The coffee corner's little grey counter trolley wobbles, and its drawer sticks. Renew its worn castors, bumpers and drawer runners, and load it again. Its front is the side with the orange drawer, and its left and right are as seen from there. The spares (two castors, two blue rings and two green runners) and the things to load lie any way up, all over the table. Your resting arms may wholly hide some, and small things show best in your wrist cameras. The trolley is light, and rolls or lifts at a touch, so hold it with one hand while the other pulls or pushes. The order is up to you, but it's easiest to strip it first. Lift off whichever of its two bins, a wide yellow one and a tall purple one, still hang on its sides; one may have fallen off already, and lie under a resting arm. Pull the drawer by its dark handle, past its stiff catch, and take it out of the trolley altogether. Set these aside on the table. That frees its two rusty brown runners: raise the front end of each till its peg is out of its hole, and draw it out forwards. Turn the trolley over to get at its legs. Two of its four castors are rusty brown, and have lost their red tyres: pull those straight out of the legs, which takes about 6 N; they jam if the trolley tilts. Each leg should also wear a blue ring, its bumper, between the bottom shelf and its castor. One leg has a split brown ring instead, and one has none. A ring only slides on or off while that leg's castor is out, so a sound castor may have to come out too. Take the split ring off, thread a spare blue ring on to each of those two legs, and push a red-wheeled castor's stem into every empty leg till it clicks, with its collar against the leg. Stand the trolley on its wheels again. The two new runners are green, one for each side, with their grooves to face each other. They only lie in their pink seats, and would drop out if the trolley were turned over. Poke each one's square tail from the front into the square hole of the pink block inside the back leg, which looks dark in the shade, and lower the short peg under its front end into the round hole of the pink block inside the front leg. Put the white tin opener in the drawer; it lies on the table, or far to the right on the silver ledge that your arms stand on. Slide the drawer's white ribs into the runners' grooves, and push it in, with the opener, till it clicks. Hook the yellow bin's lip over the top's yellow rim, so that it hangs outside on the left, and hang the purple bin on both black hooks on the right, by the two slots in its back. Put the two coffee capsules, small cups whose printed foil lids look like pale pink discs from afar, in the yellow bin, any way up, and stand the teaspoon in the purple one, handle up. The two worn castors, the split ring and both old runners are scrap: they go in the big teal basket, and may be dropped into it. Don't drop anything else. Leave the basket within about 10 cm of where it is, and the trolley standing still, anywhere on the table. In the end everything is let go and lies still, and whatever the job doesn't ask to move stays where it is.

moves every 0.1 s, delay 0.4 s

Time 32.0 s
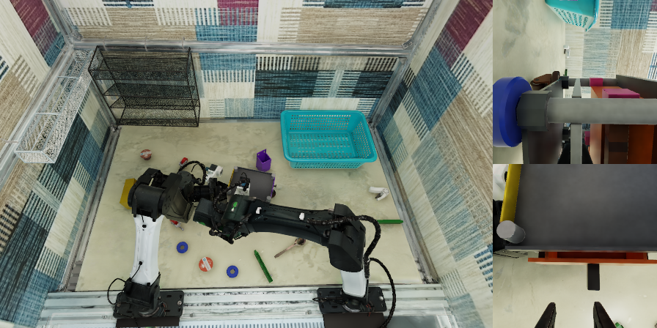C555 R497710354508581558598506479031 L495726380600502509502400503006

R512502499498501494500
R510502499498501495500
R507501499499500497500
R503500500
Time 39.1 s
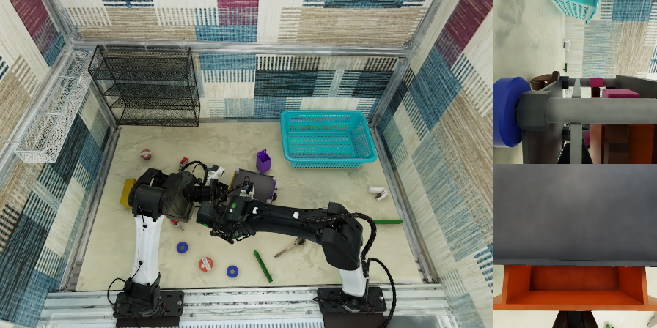C555 R501717353515583554597500474011 L496726379600502505502400503006

R495498482 L499501505500496501496
R494497479 L499501505499496501496
R494497477 L499501505499496501496
R493497476 L499501505499496501496
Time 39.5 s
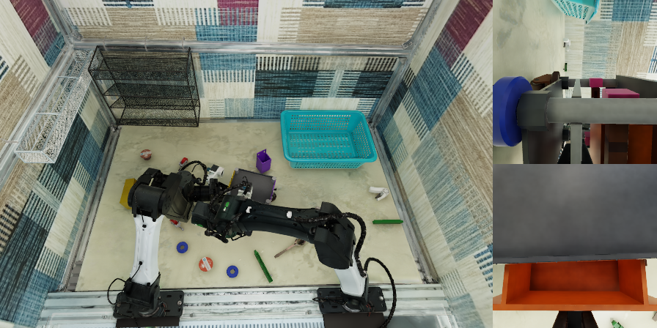C555 R499717352518583553595500469011 L495726379600502504502400503006

R493497476 L499501505499496501496
R493496476 L499501505499496501496
R493496477 L500501505499496501496
R493496476 L500501505499496501496
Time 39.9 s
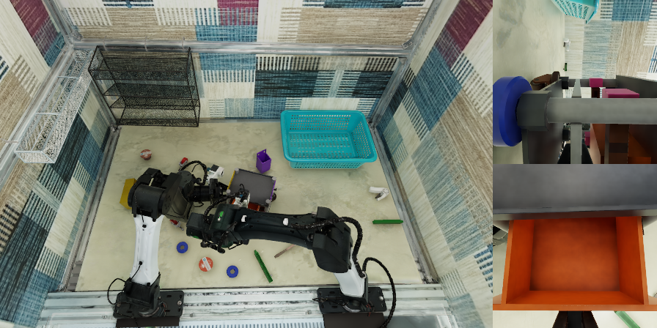C555 R497717345518583553595500469011 L495726379600502504502400503006

R494496477 L499502505499496501496
R494496480 L499501505499496501496
R497495489 L499501505499496501496
R501491497504501500490 L499501505499496501496
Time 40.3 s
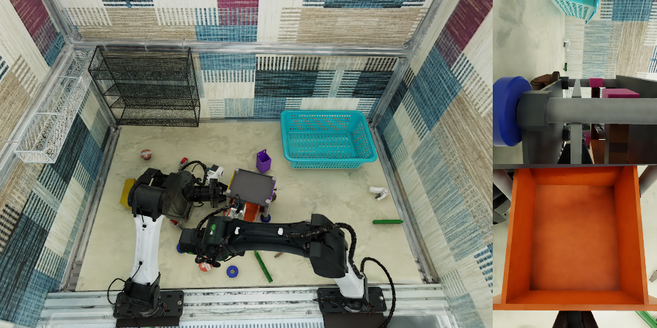C555 R494716336518583553595500468011 L495726379600502504502400503006

R503486502505502500490 L499501505499496501496
R503485502506501500490 L499501505499496501496
R501485501506501499490 L499501505499496501496
R503486501506500499490 L499501505499496501496
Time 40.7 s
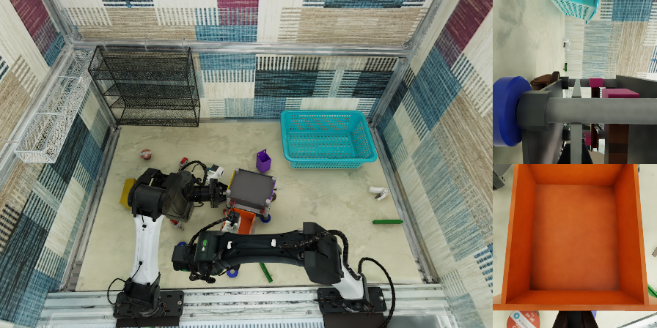C555 R491719328517585549595498469011 L495726379600502504502400503006

R503487502506501499490 L499502505499496501496
R504486503506500499490 L499501505499496501496
R504486506506500499490 L499501505499496501496
R504486508507500499490 L499501505499496501496
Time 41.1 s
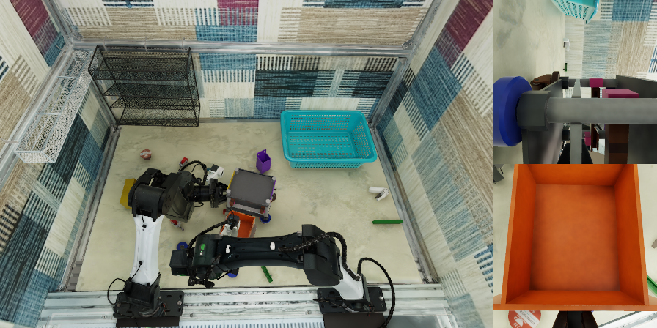C555 R490719325517586549595499469011 L495726379600502504502400503006

R505487510507500499490 L499501505499496501496
R505487511507500499490 L500501505499496501496
R505487511507500499490 L499501505499496501496
R505487511507500499490 L499501505499496501496
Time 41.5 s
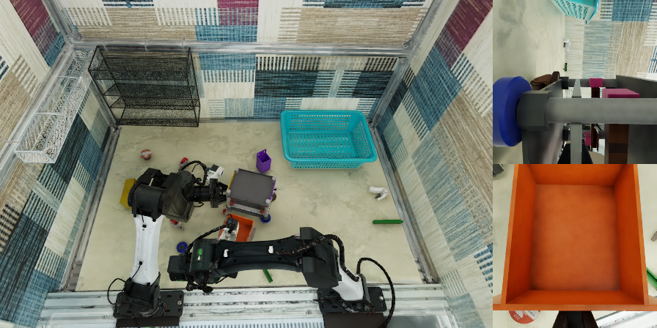C555 R489719323517586548595499469011 L495726379600502504502400503006

R504487511506500499490 L499501505499496501496
R503488511506500499490 L499501505499496501496
R501490509505500500490 L499501505499496501496
R501493507504500500490 L499501505499496501496
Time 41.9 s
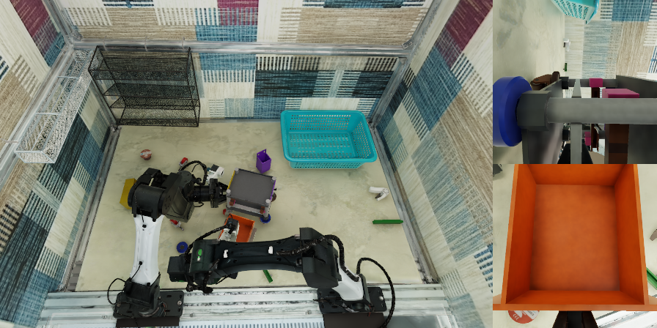C555 R490718323518586549595498468011 L495726379600502504502400503006

R501496505 L499501505499496501496
R501498503 L499501505499496501496
R500499501 L500501505499496501496
L500501505499496501496
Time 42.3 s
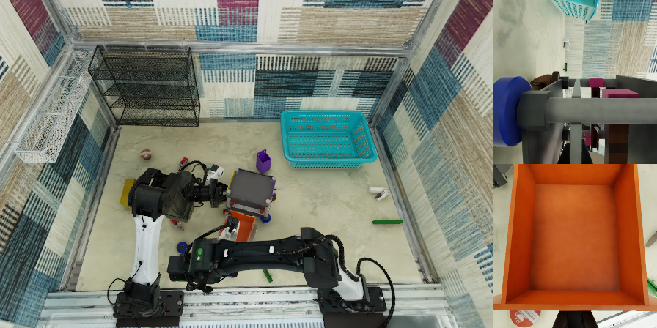C555 R490716325518583552595499469011 L495726379600502504502400503006

L499501505499496501496
R510478503500499501490 L499501505499496501496
R521458506501498502490 L499501505499496501496
R535443510502496502490 L499501505499496501496
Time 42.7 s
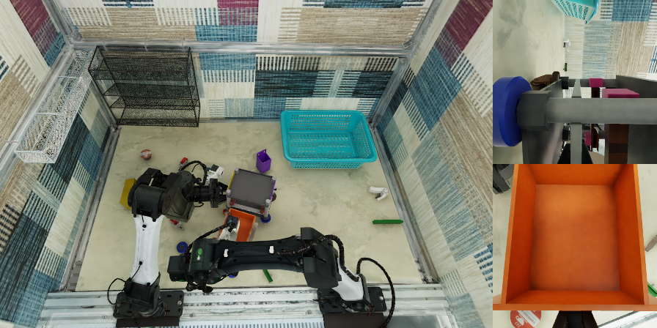C555 R490715325519582554595499469011 L495726379600502504502400503006

R546436512503494502490 L499501505499496501496
R553455513503493499490 L499501505499496501496
R552477513502492496490 L499501505499496501496
R548494512502492494490 L499501505499496501496
R528501509501493496490 L499501505499496501496
R523503509502493499490 L499501505499496501496
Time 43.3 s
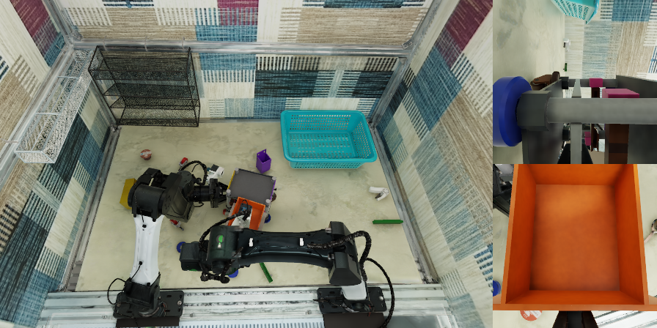C555 R502696329511582556595507471011 L495726379600502504502400503006

R525504511502493501490 L499501505499496501496
R534505513502493500490 L500501505499496501496
R523501511502494502490 L500501505499496501496
R520502512502493502490 L499501505499496501496
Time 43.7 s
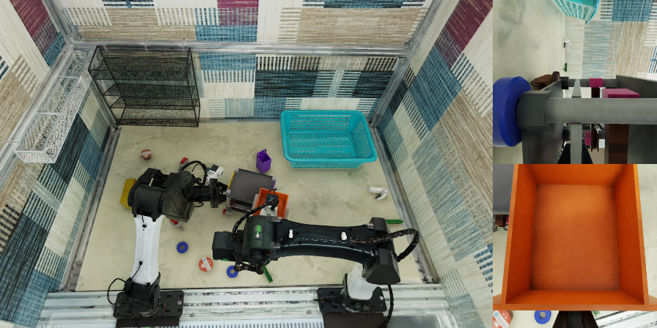C555 R516694332513581558597502476011 L495726379600502504502400503006

R522506513502493501490 L499501505499496501496
R531510515501493500490 L499501505499496501496
R521506512501493501490 L499501505499496501496
R518505512502492501490 L499501505499496501496
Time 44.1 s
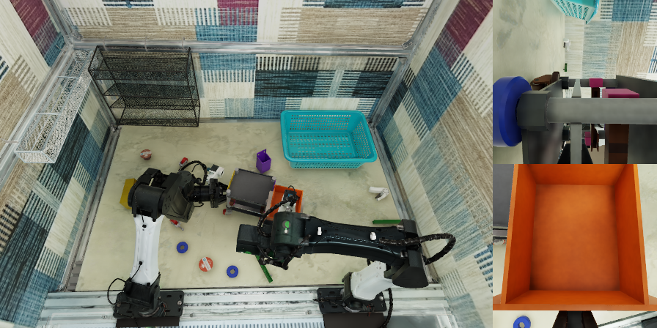C555 R528694335510580559598503479011 L495726379600502504502400503006

R519507513501492501490 L500501505499496501496
R527511516501492500490 L499501505499496501496
R518507512501493501490 L499501505499496501496
R515507511500491501490 L499501505499496501496
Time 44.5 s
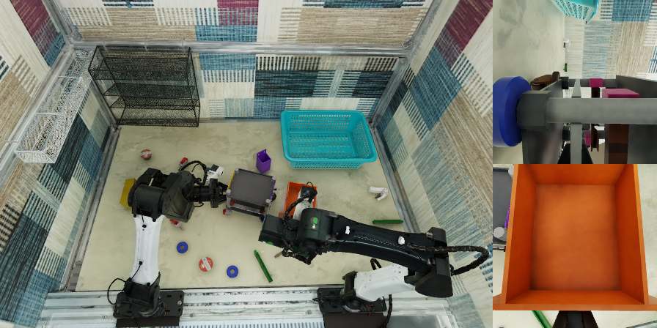C555 R540695339509580560598502482011 L495726379600502505502400503006

R514510513499489501490 L499501505499496501496
R523513516498490501490 L499501505499496501496
R512509512499490503490 L499501505499496501496
R507508514499487503490 L499501505499496501496
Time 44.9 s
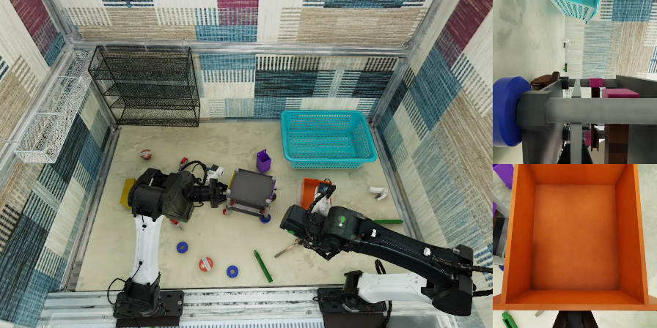C555 R552697343510578562599501484011 L495726379600502505502400503006

R507511518499486503490 L499501505499496501496
R516514522500487503490 L499501505499496501496
R504508518501486505490 L499501505499496501496
R500506522503483505490 L499501505499496501496
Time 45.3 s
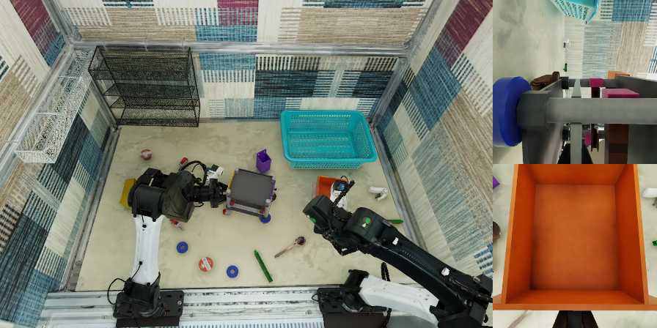C555 R564699346511579561599498485011 L495726379600502505502400503006

R501507527503482505490 L499501505499496501496
R512510531504485505490 L500501505499497501496
R502506527505484505490 L499501505499497501496
R498506532507482505490 L499501505499496501496
